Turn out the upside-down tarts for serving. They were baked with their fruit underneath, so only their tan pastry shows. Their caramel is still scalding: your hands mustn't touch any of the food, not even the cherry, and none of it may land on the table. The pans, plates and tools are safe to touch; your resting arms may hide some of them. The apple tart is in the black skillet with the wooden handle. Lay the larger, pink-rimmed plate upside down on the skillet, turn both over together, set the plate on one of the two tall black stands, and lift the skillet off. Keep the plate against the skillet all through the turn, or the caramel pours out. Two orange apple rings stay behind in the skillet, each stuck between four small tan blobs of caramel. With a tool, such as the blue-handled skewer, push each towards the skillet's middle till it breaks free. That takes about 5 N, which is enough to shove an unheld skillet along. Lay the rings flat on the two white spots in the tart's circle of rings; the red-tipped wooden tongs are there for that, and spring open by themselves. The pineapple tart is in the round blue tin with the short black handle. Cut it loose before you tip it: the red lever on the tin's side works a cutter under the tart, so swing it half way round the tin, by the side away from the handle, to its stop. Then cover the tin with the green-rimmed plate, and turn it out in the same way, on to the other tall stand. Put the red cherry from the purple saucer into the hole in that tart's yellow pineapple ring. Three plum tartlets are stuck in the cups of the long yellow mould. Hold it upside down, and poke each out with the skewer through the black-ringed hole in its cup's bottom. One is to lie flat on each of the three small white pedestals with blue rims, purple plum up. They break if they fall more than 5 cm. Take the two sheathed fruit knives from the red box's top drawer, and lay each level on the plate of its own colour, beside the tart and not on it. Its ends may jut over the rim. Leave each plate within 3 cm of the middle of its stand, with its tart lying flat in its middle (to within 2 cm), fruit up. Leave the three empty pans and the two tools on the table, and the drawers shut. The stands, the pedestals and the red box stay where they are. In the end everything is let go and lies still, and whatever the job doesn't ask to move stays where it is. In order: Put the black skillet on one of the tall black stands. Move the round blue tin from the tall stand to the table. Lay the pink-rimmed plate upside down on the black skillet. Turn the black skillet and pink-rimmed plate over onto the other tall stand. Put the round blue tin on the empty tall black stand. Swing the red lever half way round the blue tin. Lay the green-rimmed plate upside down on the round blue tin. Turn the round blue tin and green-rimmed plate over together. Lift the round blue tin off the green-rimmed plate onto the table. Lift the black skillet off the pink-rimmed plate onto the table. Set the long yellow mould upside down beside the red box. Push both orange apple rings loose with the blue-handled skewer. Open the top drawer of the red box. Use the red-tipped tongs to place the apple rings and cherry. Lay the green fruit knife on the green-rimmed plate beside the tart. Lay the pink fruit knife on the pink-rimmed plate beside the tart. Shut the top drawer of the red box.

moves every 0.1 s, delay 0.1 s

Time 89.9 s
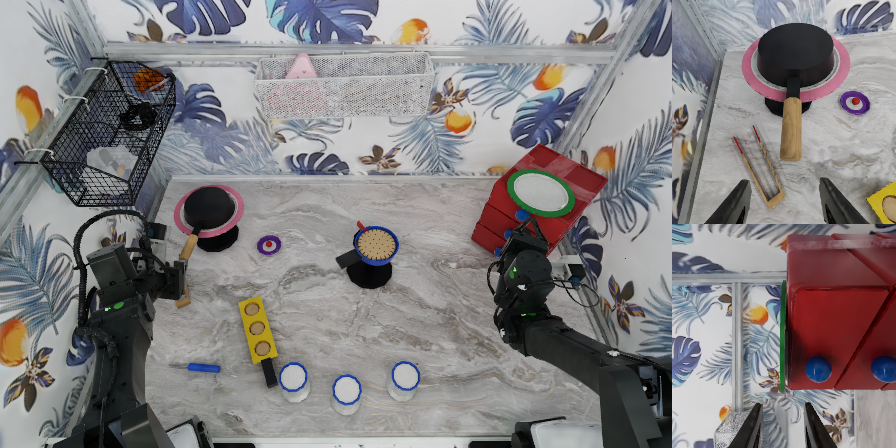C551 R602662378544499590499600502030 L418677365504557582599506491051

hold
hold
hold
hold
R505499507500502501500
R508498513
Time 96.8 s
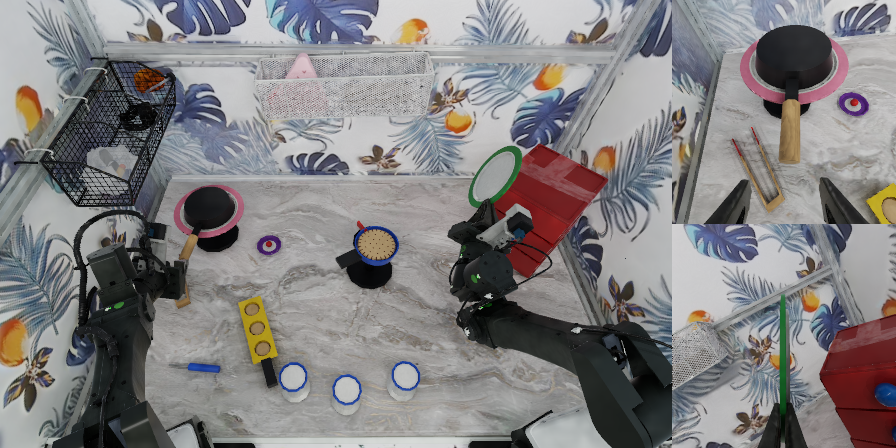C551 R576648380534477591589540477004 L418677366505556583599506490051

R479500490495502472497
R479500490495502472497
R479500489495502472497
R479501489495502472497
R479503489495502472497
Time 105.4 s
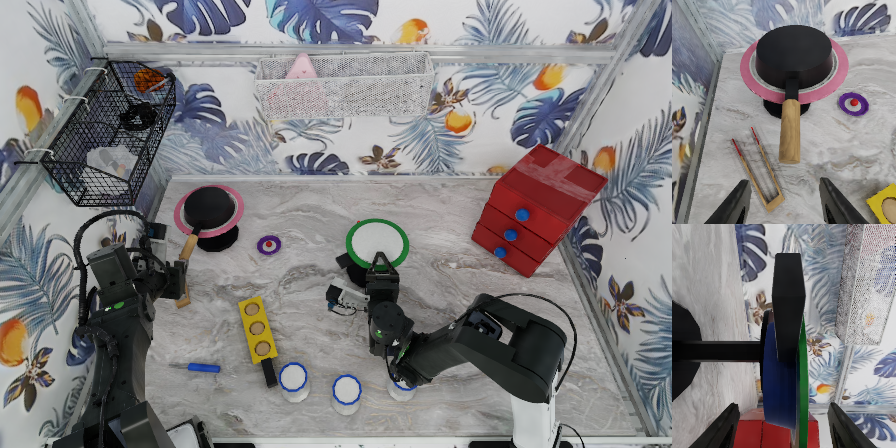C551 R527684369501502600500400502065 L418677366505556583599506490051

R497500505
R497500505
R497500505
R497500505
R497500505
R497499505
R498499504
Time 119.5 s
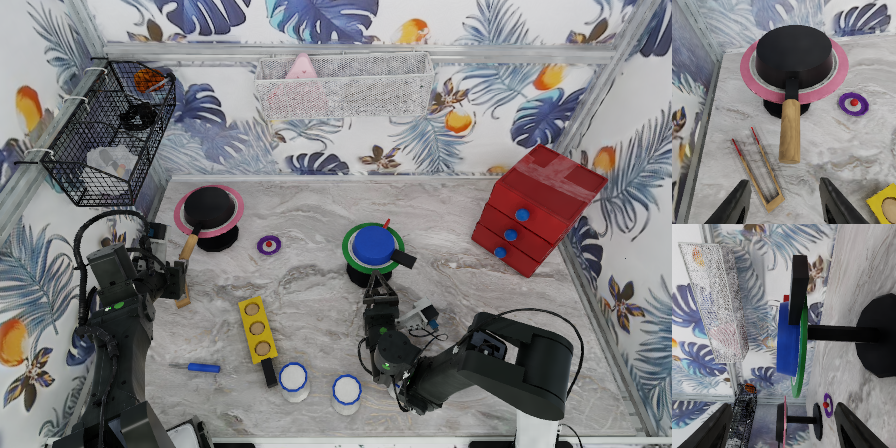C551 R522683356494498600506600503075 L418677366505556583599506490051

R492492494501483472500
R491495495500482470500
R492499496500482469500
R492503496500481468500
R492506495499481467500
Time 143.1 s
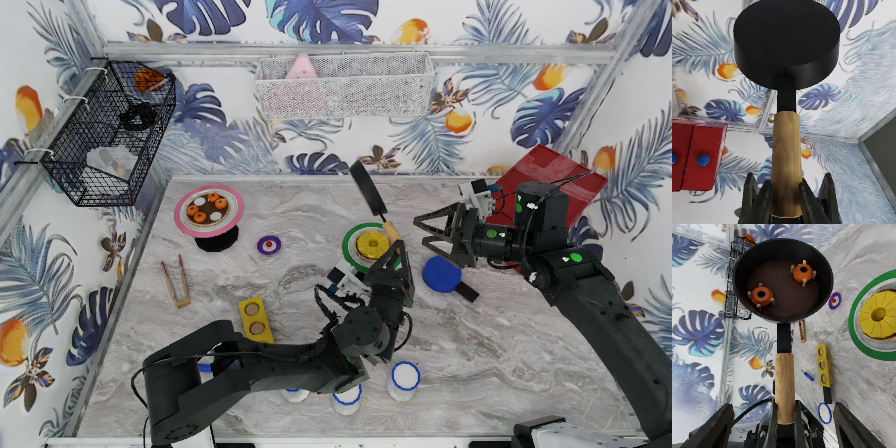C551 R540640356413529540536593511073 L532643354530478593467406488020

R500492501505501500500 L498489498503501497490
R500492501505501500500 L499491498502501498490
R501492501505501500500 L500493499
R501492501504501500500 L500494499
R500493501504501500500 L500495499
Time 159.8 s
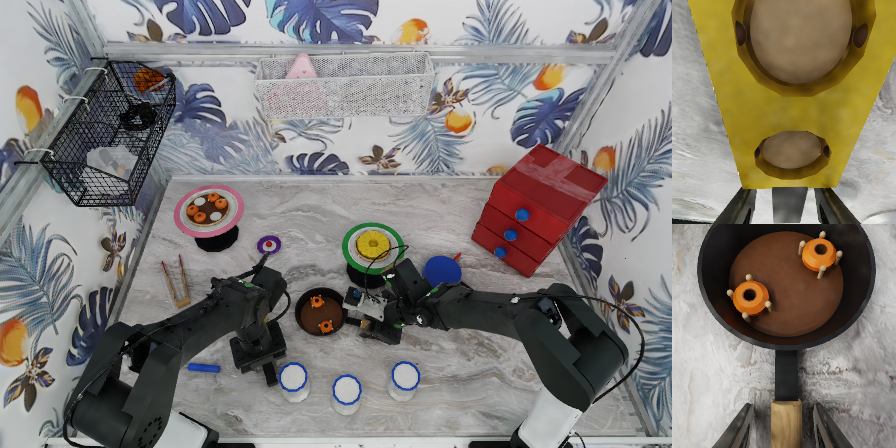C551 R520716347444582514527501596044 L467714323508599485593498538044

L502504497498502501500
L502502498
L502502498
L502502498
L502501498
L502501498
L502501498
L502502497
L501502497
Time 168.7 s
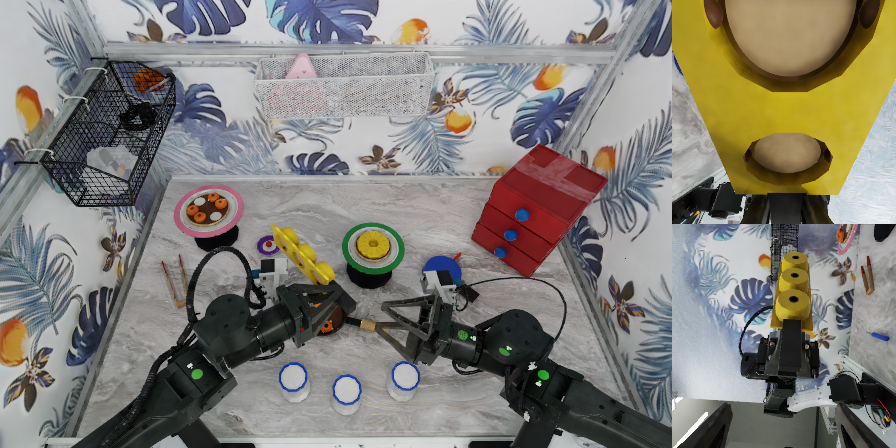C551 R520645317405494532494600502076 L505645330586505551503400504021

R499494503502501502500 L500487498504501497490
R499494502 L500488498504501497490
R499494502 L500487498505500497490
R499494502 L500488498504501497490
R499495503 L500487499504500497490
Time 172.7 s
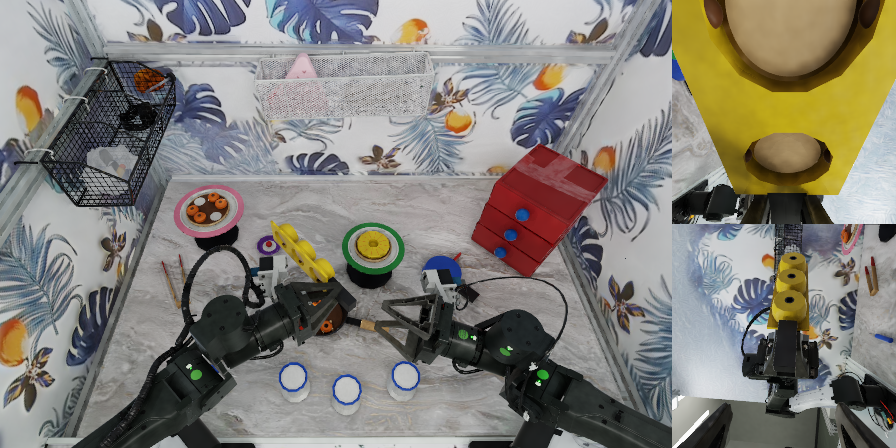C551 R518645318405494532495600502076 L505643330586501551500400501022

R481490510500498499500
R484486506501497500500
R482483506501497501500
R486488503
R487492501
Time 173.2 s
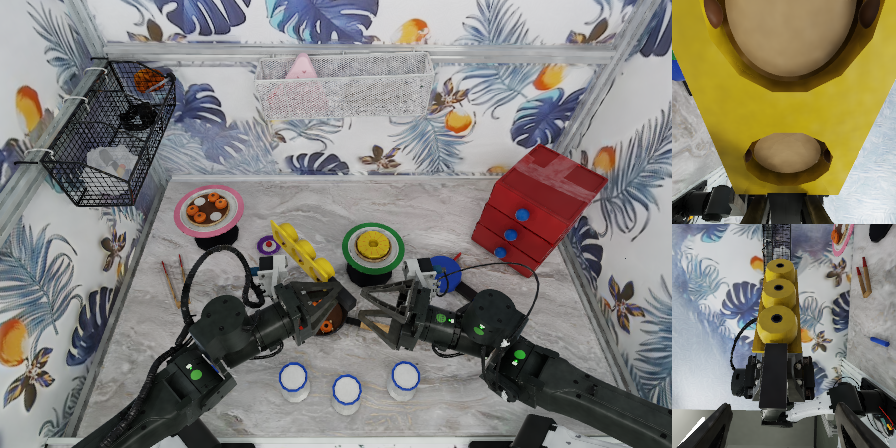C551 R512646323405499531498600499076 L505642330586500551500400500022

R488491500501497500500
R486490501501497500500
R487490502
R488492501501497500500
R488493501
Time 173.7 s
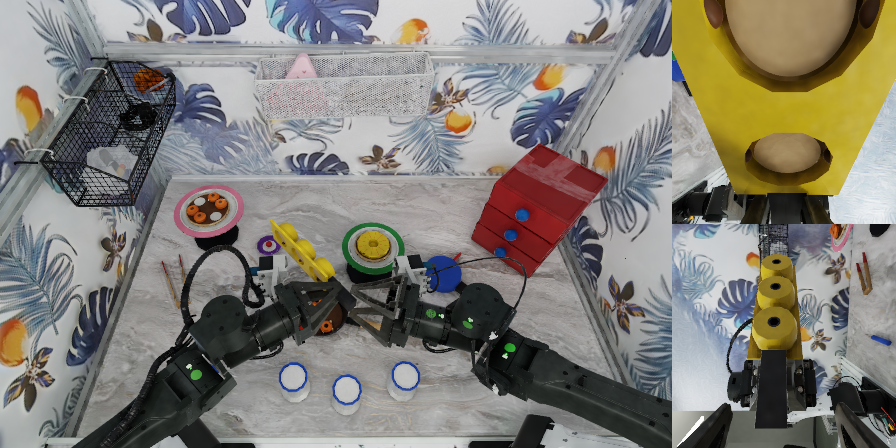C551 R508646324404501529500600497076 L505642330586500551500400500022

R488492500501497500500
R490492499
R493492499
R495493499
R495493499
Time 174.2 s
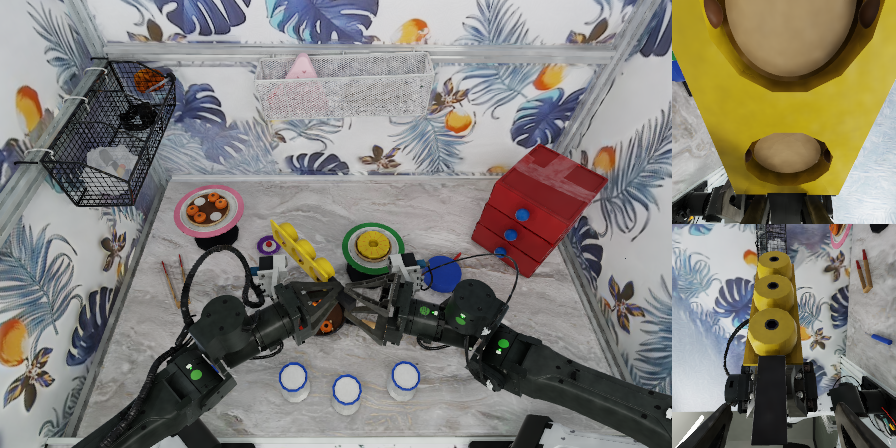C551 R507645324404501528501600497076 L505642330586500551500400500022

R495493499
R495493499
R495493499
R495493499
R496495499
R498498499
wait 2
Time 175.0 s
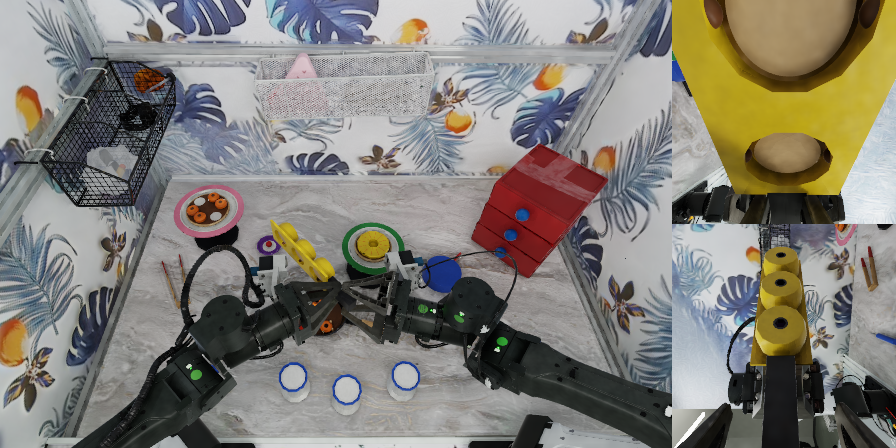C551 R506644324404500527500600498076 L505642330586500551500400500022

R499500500500500500460
R499500500500500500460
R499500500500500500460
R500500501500500500463
R500500501500500500473
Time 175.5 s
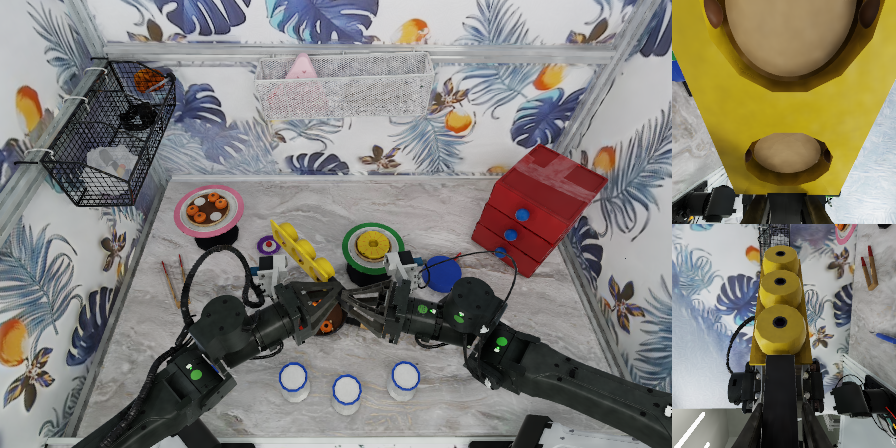C551 R505643324404500527499600498022 L505642330586500551500400500022

R500501501500500499479
R500501501500500499479
R500501501500500499479
L500500500500500500525
L500500500500500500525
L500500500499500500521
R501494500 L500504500
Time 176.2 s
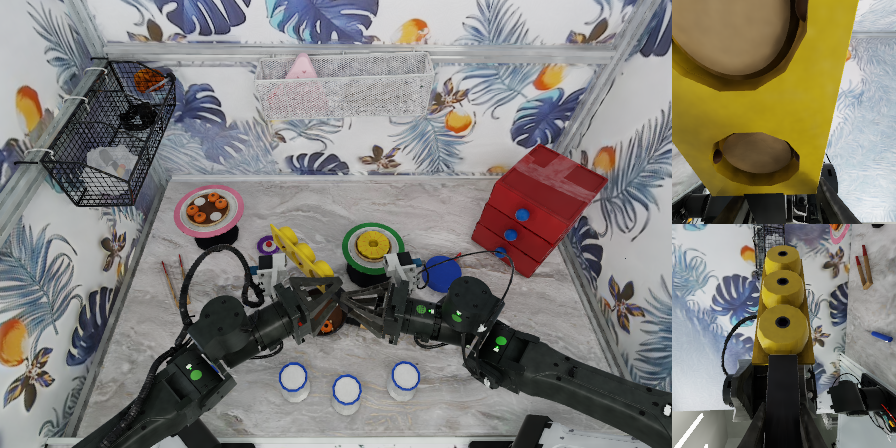C551 R505645324404503526502600496022 L505641330586498551499400498045

R501494500 L500504500
R501495500 L500504500
R501494500 L494504496
R501495500 L488504492
R501495500 L481505488
R502497502 L478507487
R502499502 L475510483498503505500
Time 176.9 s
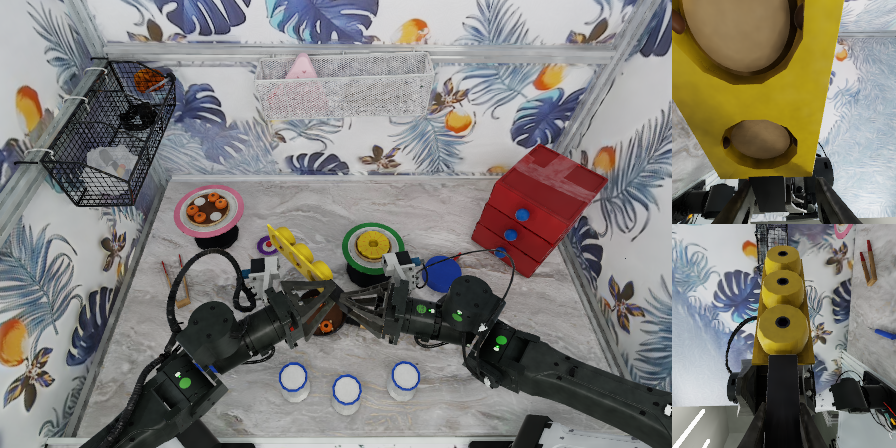C551 R505644323403501524501600497022 L500640327586497551498400497046

R502500503 L473512478499506509500
R502497502501502502490 L483522479499511517500
R502495502502502502490 L494526480499516522500
R501497501507503496490 L503528482499520525500
R501500501511504489490 L504529483501521525500
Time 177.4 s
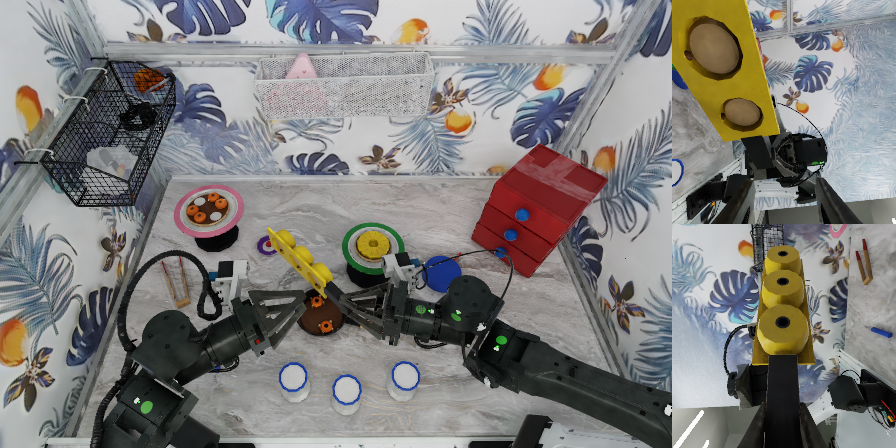C551 R505645323403504524503600496022 L491637322588500547507401487046

R503501499516505484490 L503529483501521525500
R505500496519505482490 L501529482502520524500
R510504495520505481490 L498528482502520523500
R514506494520505480490 L495528482503520523500
R517508495521505479490 L493529483502519523500
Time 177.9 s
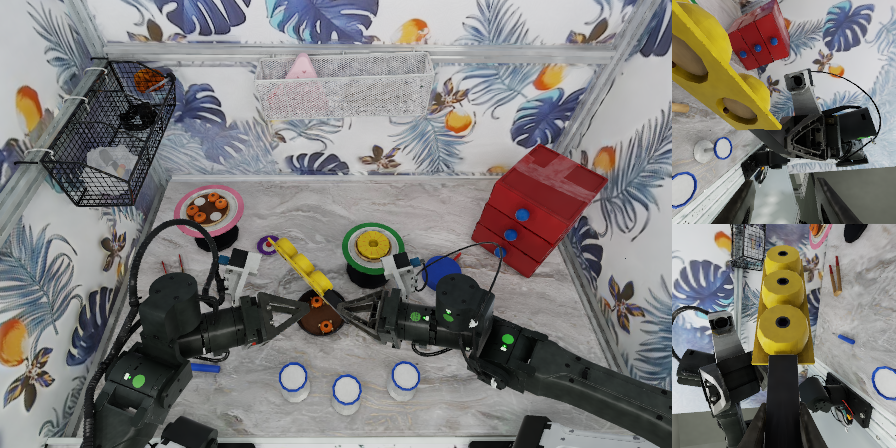C551 R505649321406521528525596509022 L491642319592522531531409473046

R518509495521505479490 L493529482502520522500
R520510494521506479490 L491529480502519522500
R522511494521506479490 L489528480502519521500
R525512494521506479490 L487527479502518521500
R528511496521507479490 L486527480502518522500
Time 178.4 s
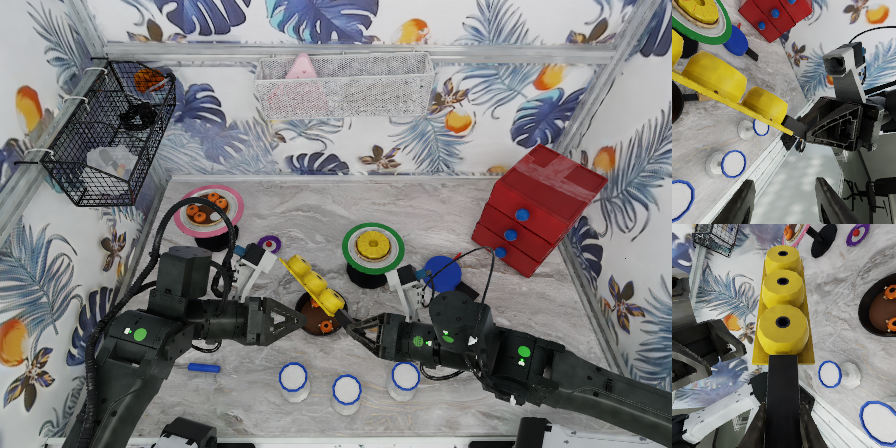C551 R511657315417542536553580529022 L488649318587546516548426453046

R530512495521507479490 L484527482502517522500
R532514495521508479490 L482527483502516523500
R535517495521508479490 L481528483502516523495
R538521496521509478490 L479527483502516523495
R542527496520510477490 L479527484502516523500
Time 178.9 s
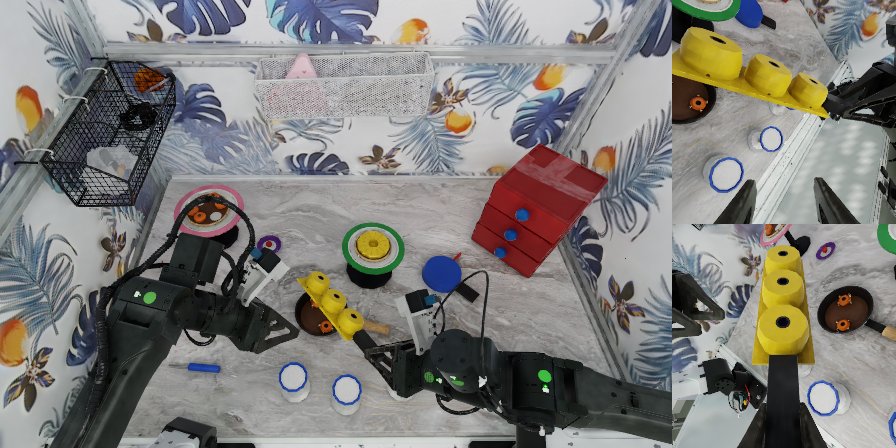C551 R519662308428552545569558543022 L484656317576564508554444437042

R545532496520510476490 L478527485502515523500
R537524502516510482490 L483521484499511518500
R538522503516511483490 L483520485498511517500
R539522501516511484490 L482521486498511518500
R536520501514510486490 L484519487497510516500
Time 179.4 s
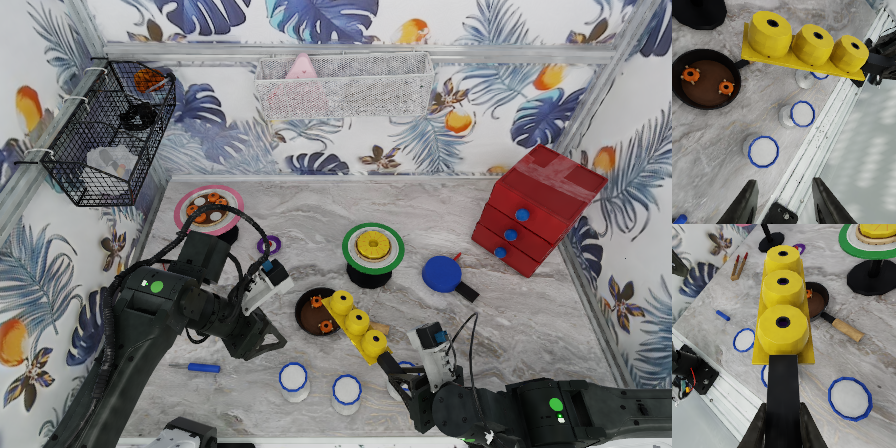C551 R529670302442559556580531551022 L478663317561579506554465423041

R539523501515511486490 L483519486497510516500
R542524502516512486490 L481520486497510517500
R541524501516511486490 L482520486497509516500
R536530506515510489490 L479524486497511518500
R531533512514510494490 L475528486498512521500
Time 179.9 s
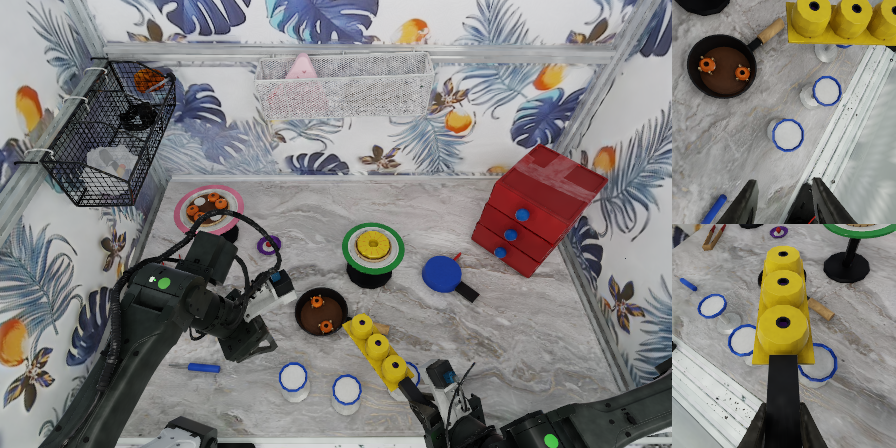C551 R540681295455563564585508552022 L473668318546588508548483414041

R523523515512509497490 L472533486498513523500
R515509514510507500490 L470534487499514524500
R509496513509506503490 L468534490501514525495
R508494513510505502490 L467533491502514525495
R508495513510504501490 L467532492503515524500
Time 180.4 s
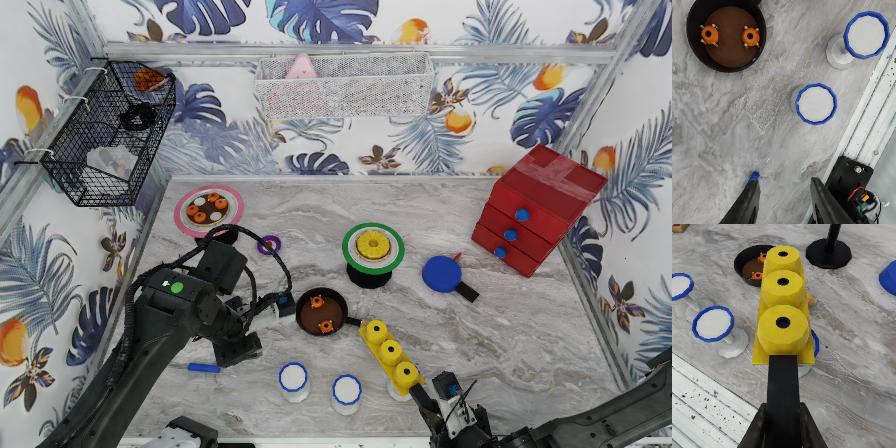C551 R544688295460563567588505548022 L465677319526596509536500407038

R508495513510503500490 L466531493503515524500
R508495512510503500490 L465531494503515524500
R508496512510503500490 L464532495504515525500
R508495512510503500490 L463533495504514525500
R508496512510503500490 L463532496504514525500
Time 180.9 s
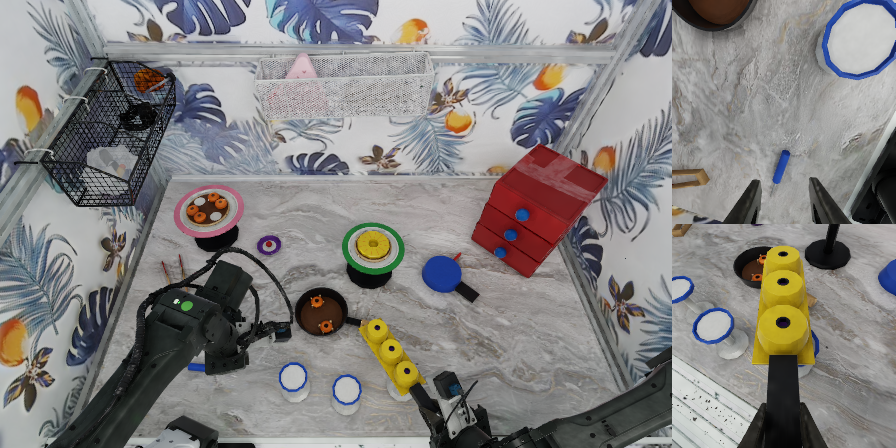C551 R544688295460562567588505547022 L455688320502598519516518403037

R508496512510503499490 L464530498503514523500
R508496512510503499490 L468527498503512521500
R508496512510502499490 L472523498501510518500
R508495512510502500490 L478516495499506513500
R508495512510502500490 L480513494498505511500
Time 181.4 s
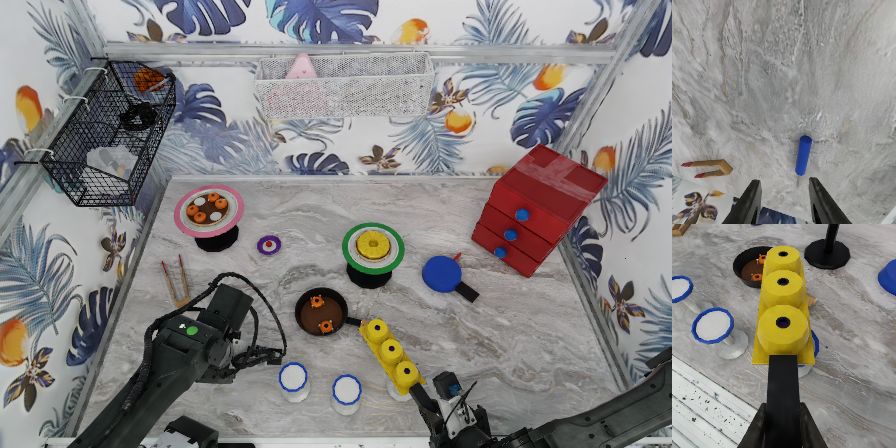C551 R544688295460562567588505547022 L446698323485594530494530405037

R508495512509503500490 L482514492497504510500
R508495512510502500490 L482516490496503510500
R508495512510502500490 L483515489495502509500
R508495512510502500490 L484514489495501508500
R508495512510502500490 L485513488495501507500
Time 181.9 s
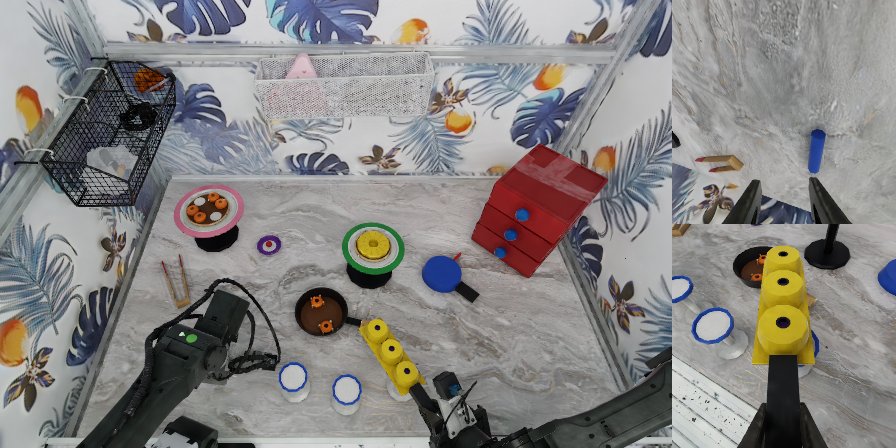C551 R544688295460562567588505547022 L442701325480591536485534407037

R508495512510502500490 L485514487495501507500
R508495511509502500490 L486514487494501507500
R506495509507502500490 L488512486494500506500
R504496507505502500490 L490510486493499505500
R503497505504502500490 L491509485493498504500
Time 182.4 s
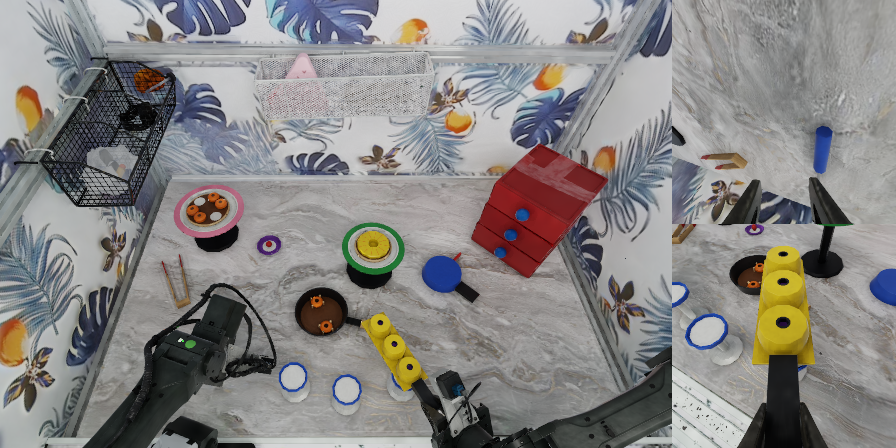C551 R545688297461559571588503547022 L440703326477589540481536409037

R502497504503501500490 L492509484492498503500
R502497504503501500490 L492510483492498503500
R502497504503501500490 L492510483492498503500
R502497504503501500490 L492510483492497503500
R502497504503501500490 L492510483492497503500
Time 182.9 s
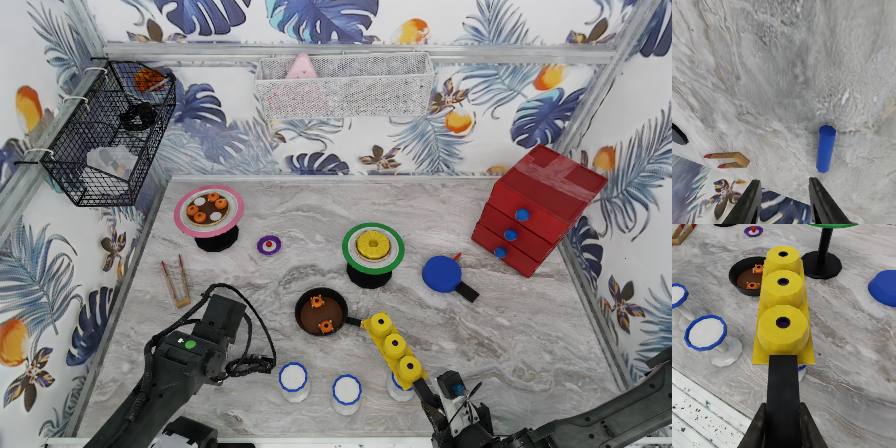C551 R545687297461558571589503546022 L439702327477588540480536409037

R502498504 L492510482491497503500
R502497504503501500490 L492510482491497503500
R502498503 L492510482491497503500
R502498503 L492510482491498503500
R501499503 L492510482491497503500
R501499503 L492510482491497503500
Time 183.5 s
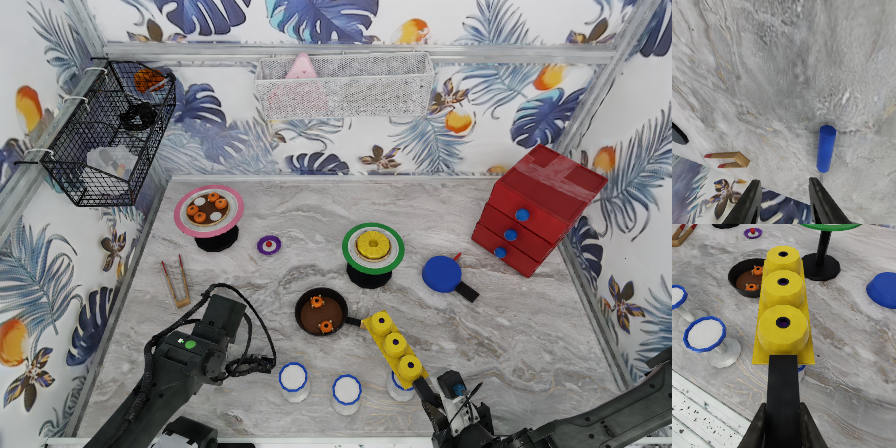C551 R545687298461558572589502546022 L439702327477588540480536409037

R501499503 L492510482491497503500
R501499503 L492510482491497503500
R501499503 L492510482491497503500
R502499503 L492510482491497503500
R501499502 L492510482491497503500
L492510482491497503500
L492510483492498503500
L493508486493498502500
L495505490495498501500
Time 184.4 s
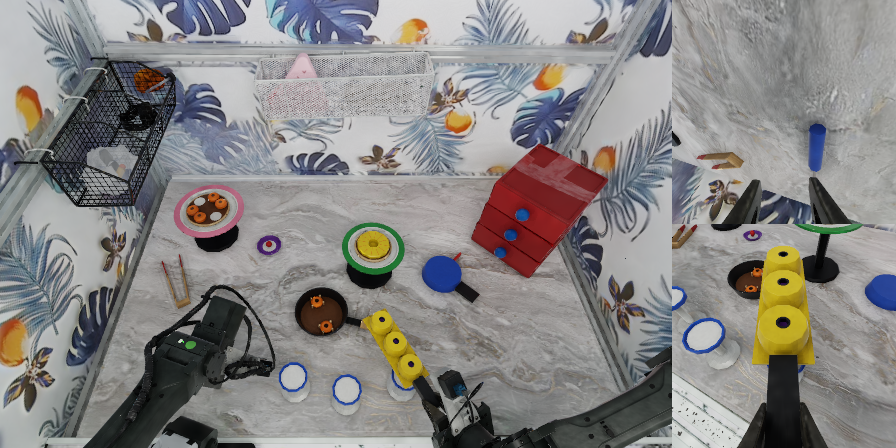C551 R545687298461557573589502546022 L438704325475589537480533408037

L497503493497499501500
L498502494
L498502494
L498503494497500501500
L493511495492497502500
L488518495487494503500
L486523495484493504500
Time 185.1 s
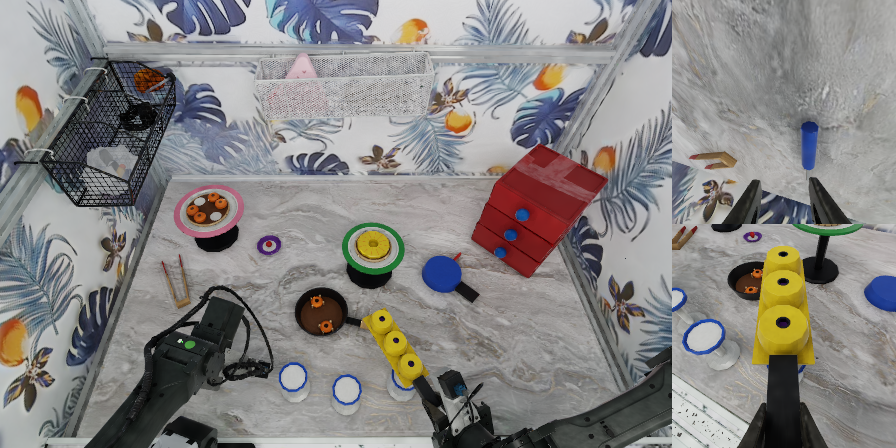C551 R545687298461556573589502546022 L437705324473590533483529406037

L489521498485495503500
L493514501490497502500
L496509503493498501500
L498506504494499500500
L498505504494500500500
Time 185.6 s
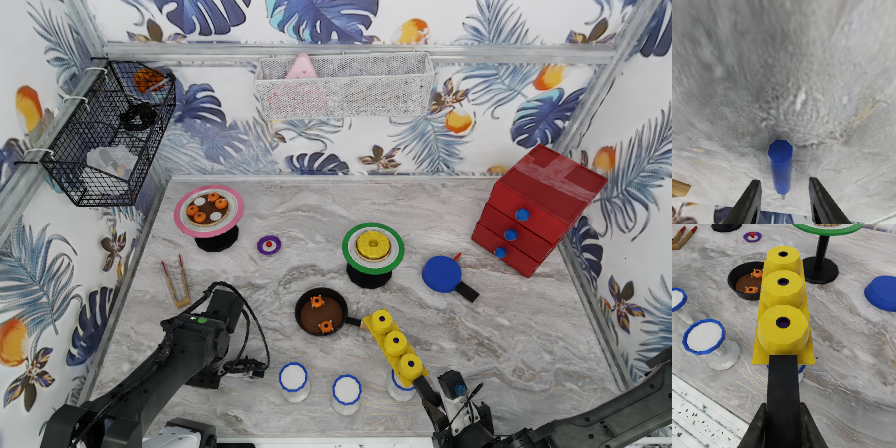C551 R545687298461556573589502546022 L432714321466593512490509401037

L499504504495500500500
L499504503494500500500
L499505502494500500500
L499503502495500500500
L500500502497501500500
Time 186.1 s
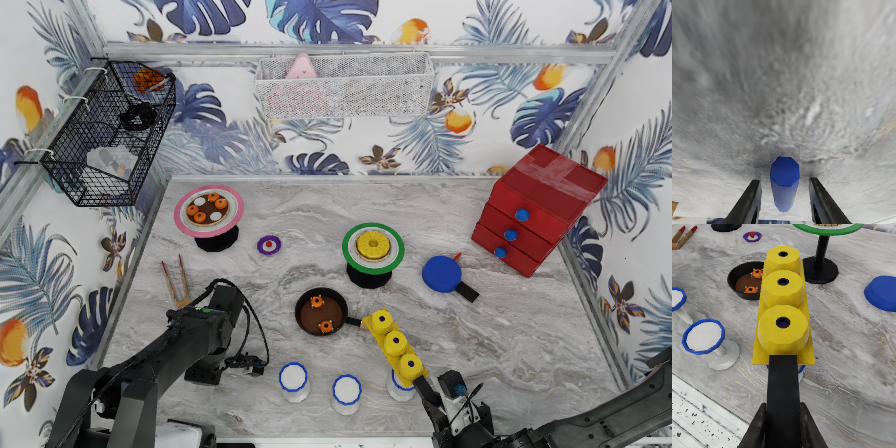C551 R545687298461556573589501546022 L431717322465593505492503400037

hold
hold
hold
L501500500498501499463
L501500500499501499463
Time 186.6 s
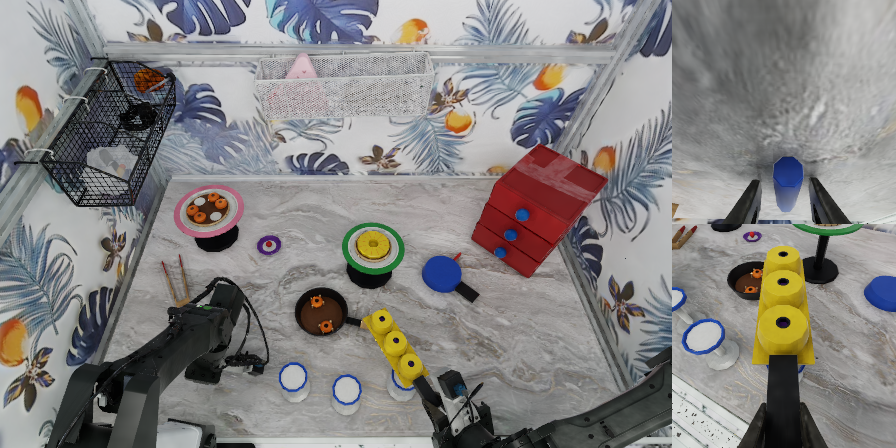C551 R545687298461556573589501546022 L431717323464593504491501400014

L501500500499500499486
L501499499499500500486
L501499499499500500486
R501507501 L501492499
R501514501 L502484499
R501519501501500501490 L503475498499500498490
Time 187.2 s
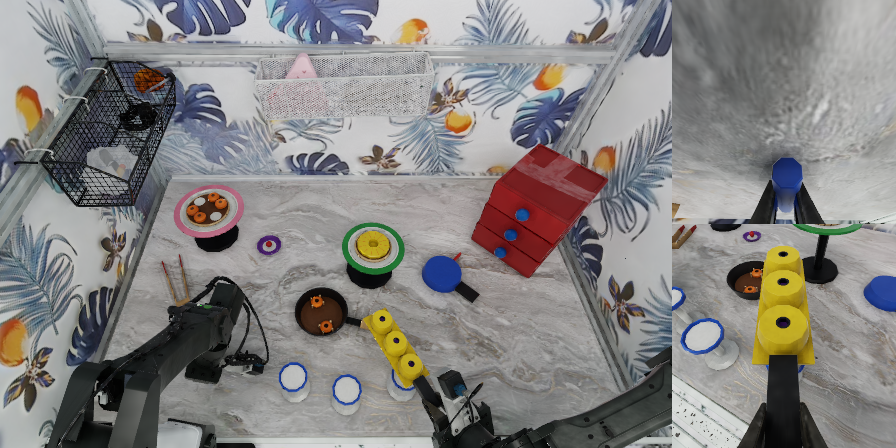C551 R546688298462556573589500546022 L431716323464593504491501400014

R498519501 L504468496
R496514500500500503490 L513464492499499494490
R495510499499500504490 L522463488498498490490
R494506499500499503490 L525469486498497489490
R495506499 L532473484498496486490
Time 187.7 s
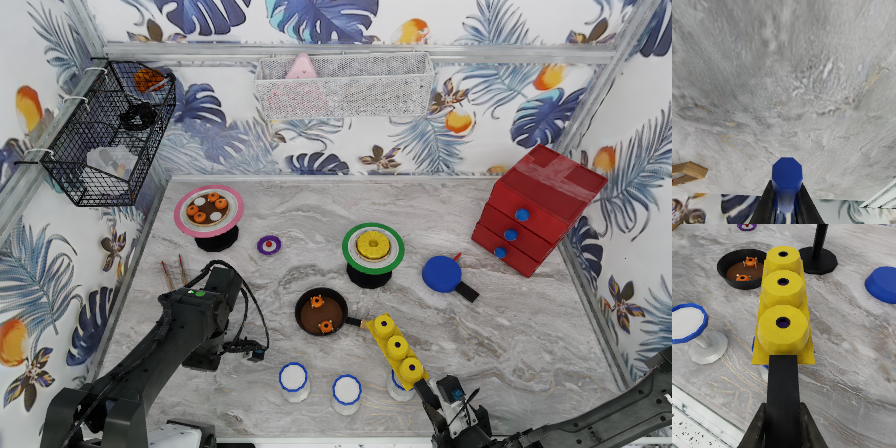C551 R547694299462556574589499546022 L434704326469595508492506401014

R496506499 L537476482497495483490
R497505499 L538477483498495482490
R497503499 L541476485499494480490
R497501500 L543476485500493480490
R497501500 L542477486499493480490
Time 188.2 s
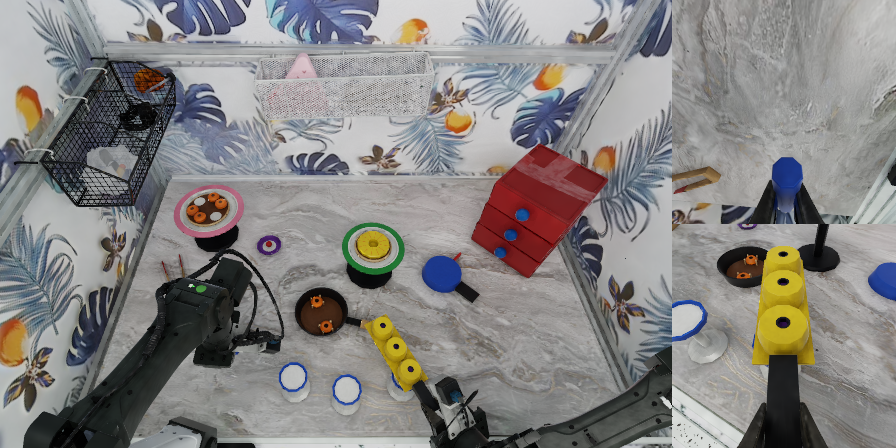C551 R546696299462556574589500546022 L448694324489599510497510400014

R498501500 L543476487500493480490
L543475487500493479490
L542476488500493480490
L543475488500493479490
L544475489500493478490
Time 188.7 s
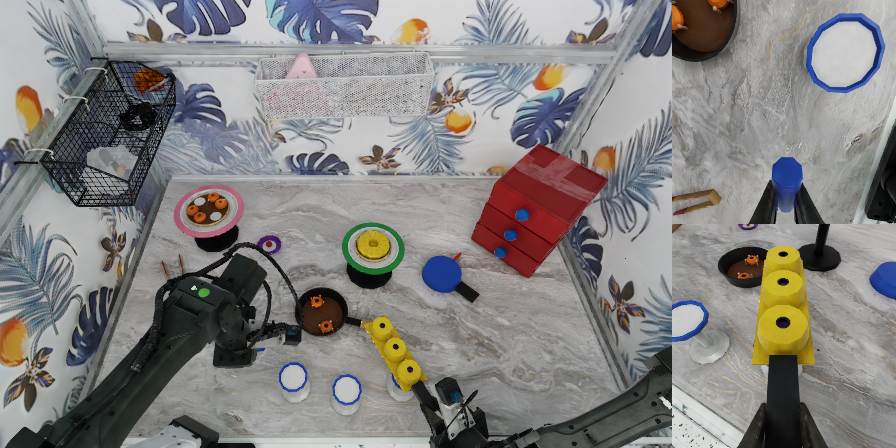C551 R546697299461556574589501546022 L463687321509599512505512401014

L542476490501493479490
L544474492502493478490
L547473494503493476490
L544474496503494477490
L546472497503493476490
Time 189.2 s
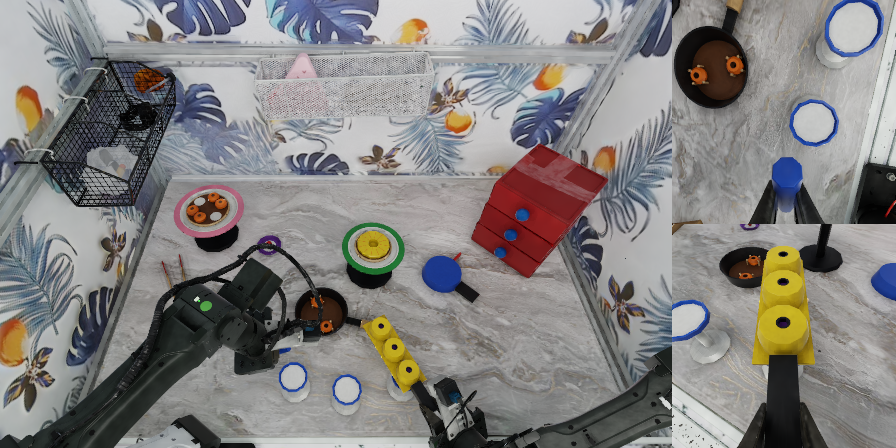C551 R546697299461555574588500547022 L476681318527595515512512401014

L548471497503493476490
L546472498503494477490
L547471499503493476490
L548470499504493475490
L544473498504494476490
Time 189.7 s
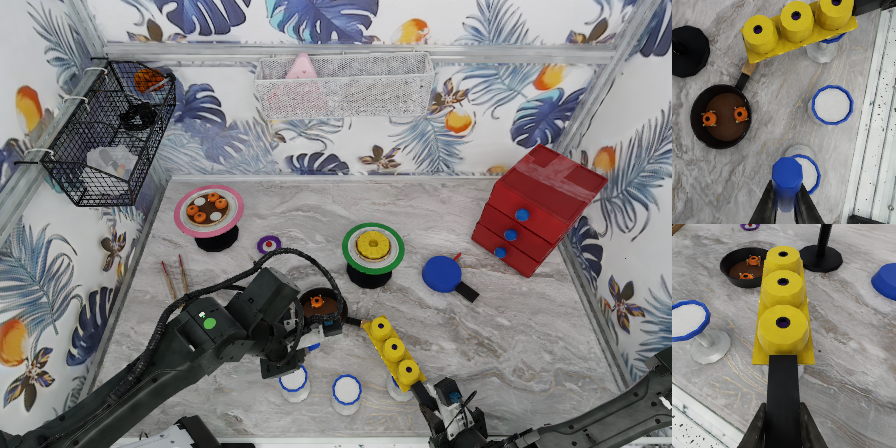C551 R546697299461555574588501547022 L491674316546586520521512403014

L544474499504493476490
L545475500504492476490
L542475501504493478490
L543474502504492476490
L545472504505491475490
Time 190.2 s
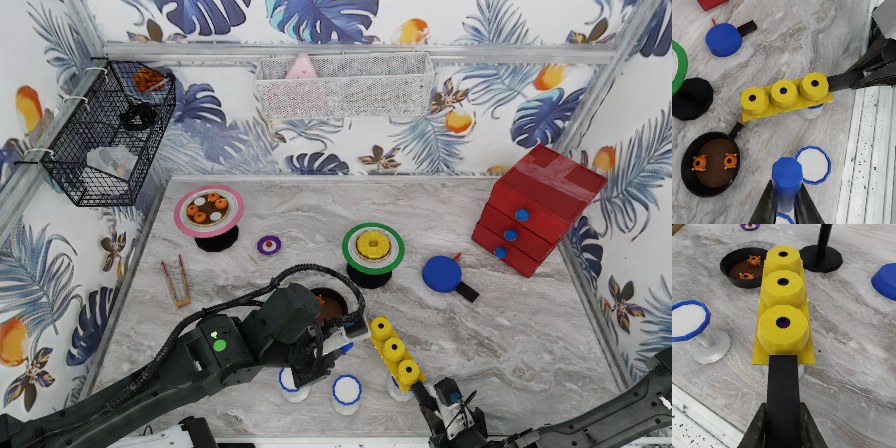C551 R546697299461555574588501547022 L507668314565572526529509405014

L541475503504492477490
L544473503505492476490
L546471504505492474490
L542473503505493476490
L541474503505492475490
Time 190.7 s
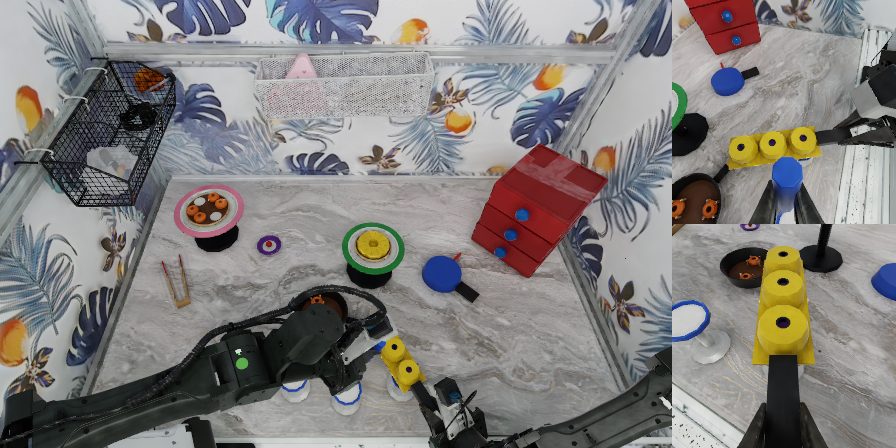C551 R546697299461555574588501547022 L521665313576557532535506406014

L539474504505492475490
L537476502504493476490
L529476503504494479490
L519481503503495482490
L512487502503497485490
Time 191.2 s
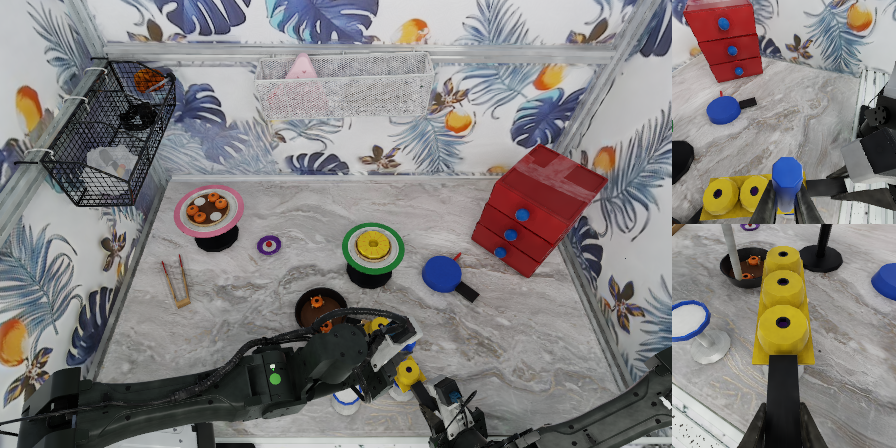C551 R546697299461555574588501547022 L534664313582542538541502409014

L508493501502498489490
L507496499501499491490
L507495498501499491490
L507495497501499492490
L507496497501500492490
